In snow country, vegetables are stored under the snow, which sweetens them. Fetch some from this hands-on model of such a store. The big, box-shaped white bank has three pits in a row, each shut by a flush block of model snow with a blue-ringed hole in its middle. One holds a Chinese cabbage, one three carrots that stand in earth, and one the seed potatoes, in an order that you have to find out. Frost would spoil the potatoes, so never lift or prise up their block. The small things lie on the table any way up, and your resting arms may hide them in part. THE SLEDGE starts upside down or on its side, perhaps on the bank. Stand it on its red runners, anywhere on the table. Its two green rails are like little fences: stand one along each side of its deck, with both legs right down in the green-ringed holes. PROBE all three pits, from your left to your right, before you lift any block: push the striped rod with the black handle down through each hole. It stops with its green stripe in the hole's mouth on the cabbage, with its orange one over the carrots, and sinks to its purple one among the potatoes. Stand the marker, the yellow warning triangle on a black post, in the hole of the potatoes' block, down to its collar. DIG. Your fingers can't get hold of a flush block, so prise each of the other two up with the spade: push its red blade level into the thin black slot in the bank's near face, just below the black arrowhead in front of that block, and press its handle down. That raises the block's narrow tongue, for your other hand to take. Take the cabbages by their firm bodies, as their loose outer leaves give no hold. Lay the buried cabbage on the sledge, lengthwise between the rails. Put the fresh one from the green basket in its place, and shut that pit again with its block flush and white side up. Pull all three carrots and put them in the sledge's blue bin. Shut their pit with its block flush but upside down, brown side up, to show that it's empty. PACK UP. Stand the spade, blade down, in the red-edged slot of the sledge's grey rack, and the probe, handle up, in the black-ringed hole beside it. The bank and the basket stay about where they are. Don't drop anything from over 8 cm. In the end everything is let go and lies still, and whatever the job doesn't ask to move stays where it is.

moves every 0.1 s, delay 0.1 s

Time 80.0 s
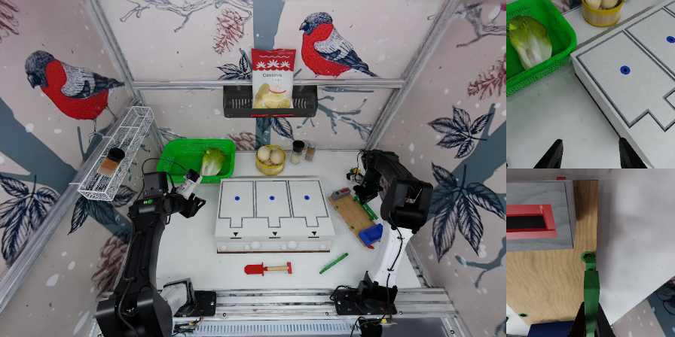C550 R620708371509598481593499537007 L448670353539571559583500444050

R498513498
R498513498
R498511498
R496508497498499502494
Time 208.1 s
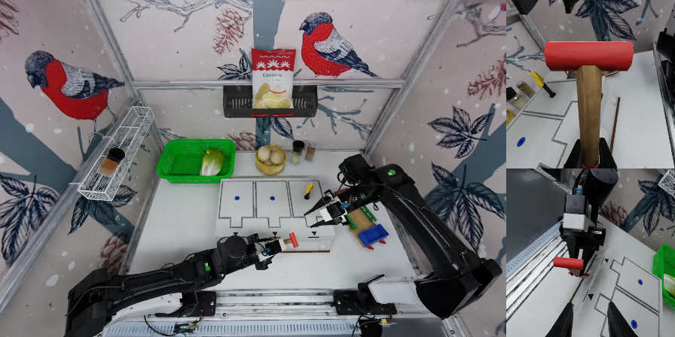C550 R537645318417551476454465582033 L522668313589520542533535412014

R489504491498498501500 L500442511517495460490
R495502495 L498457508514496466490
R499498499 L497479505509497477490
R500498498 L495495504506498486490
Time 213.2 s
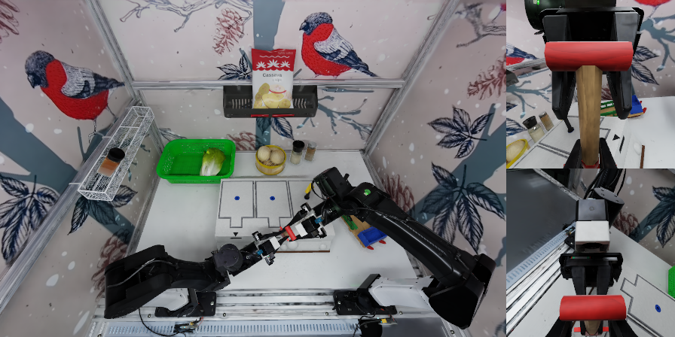C550 R523652312418549470451467581033 L525662317587484547549534420014

R500500500501500500468
R500500500500500500487
R500500499500500500488
R500500499500500500488
R500500499500500500488
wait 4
L500499500500500499522
L500500501500500499522
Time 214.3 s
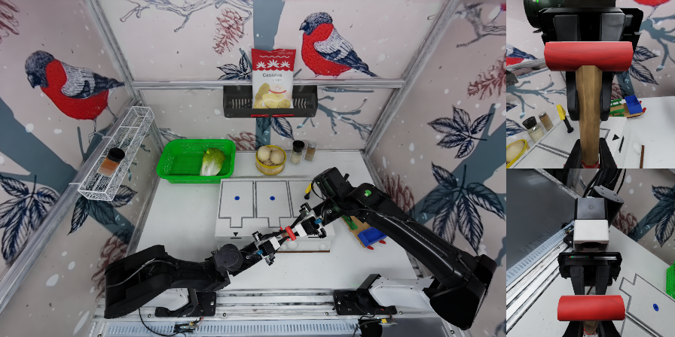C550 R522652312418550471451466580013 L525662317587484546549534420015

L500499500500500499519
hold
L500498499
L499498499
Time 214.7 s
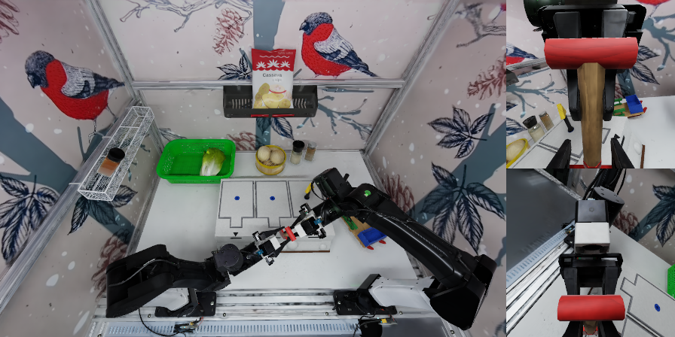C550 R522652311418550471451467581013 L525663317587484547549534420035

L493503494499502501500
L488509488498503503500
L477519484495506506500
L471530483492508509500
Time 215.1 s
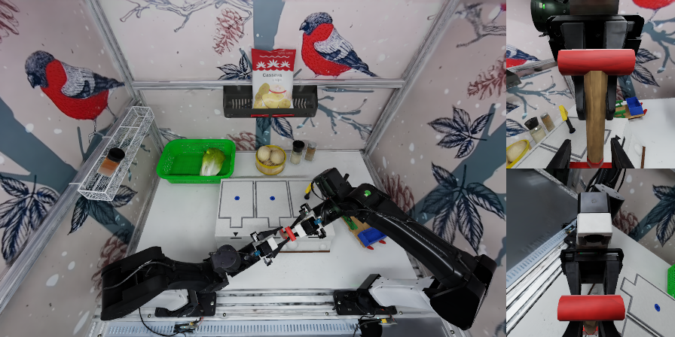C550 R522652311418550471451467581013 L521661315587482546549534420035

R497508499506499493490 L473531511483507513500
R494517497512498487490 L477530539475505516500
R485526486521494479490 L479524560469497518500
R478531481528491474490 L482518561465492517500
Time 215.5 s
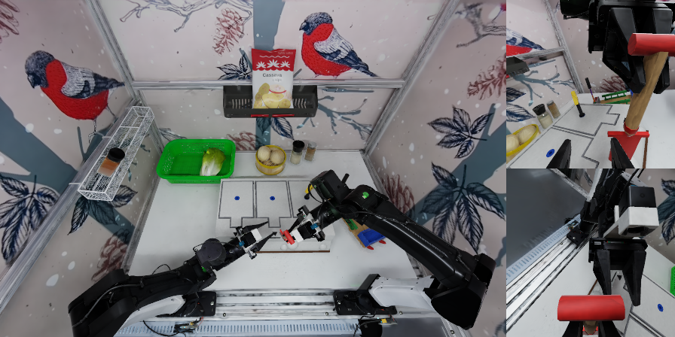C550 R521655309423557472446466577013 L511663325586491551551529419035

R472535476533488472490 L476512549464484515500
R471539478534488471490 L468509542465475514500
R471544480535489471490 L459509527467466513500
R471546481536489471490 L451508517469460512500
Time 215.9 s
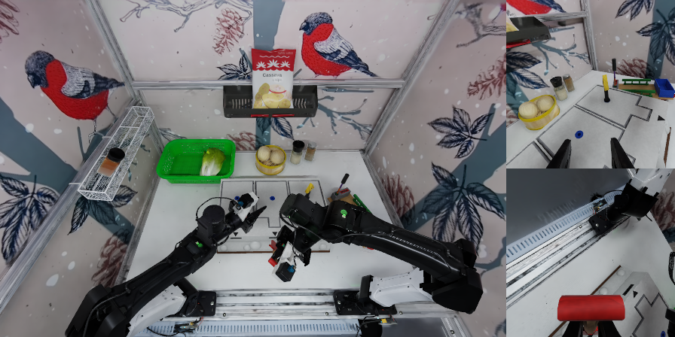C550 R511665295446581478423463552013 L504657343575513565564513424035

R471547482537489472490 L441509504472456510500
R470547483538488472490 L435508494475454508500
R469546486538487472490 L425508485477452506500
R468545488538485473490 L418506480480451505500
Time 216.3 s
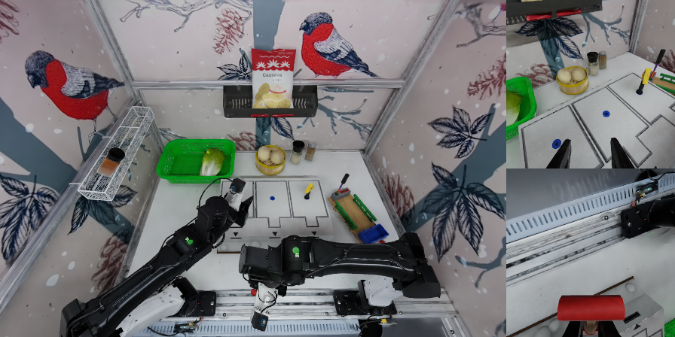C550 R500680282474597499406475524013 L491652345545533583588503452035

R467544494536484475490 L411504474483451504500
R469542499534483477490 L408501469486451504500
R476532517526487483490 L411500466489454503500
R484523532519490488490 L415499465491457503500
